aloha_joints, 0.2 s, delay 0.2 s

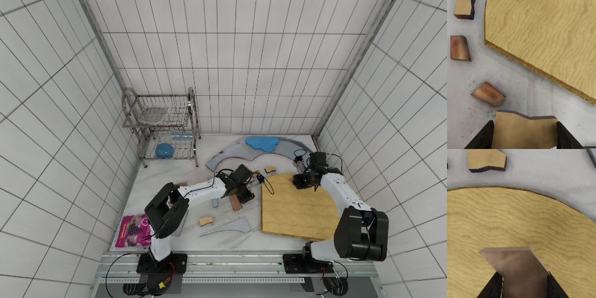R joints -7 83 58 -41 -8 -19, 331 -320 99, 39 8 -92, 24 -97 2, 38. L joints -50 106 74 -24 10 16, 279 -76 82, 22 -52 -82, -93 -37 -1, 61. Camera -115 49 892, 64 0 -77, 0 -100 0
[-0.877, 1.857, 1.300, -0.416, 0.166, 0.272, 0.66, -0.127, 1.454, 1.009, -0.724, -0.133, -0.338, 0.42]

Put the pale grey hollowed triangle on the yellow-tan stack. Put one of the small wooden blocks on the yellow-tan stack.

[-1.022, 2.257, 1.918, -0.552, 0.065, 0.112, 0.22, -0.407, 1.462, 0.972, -0.770, -0.293, -0.717, 0.00]
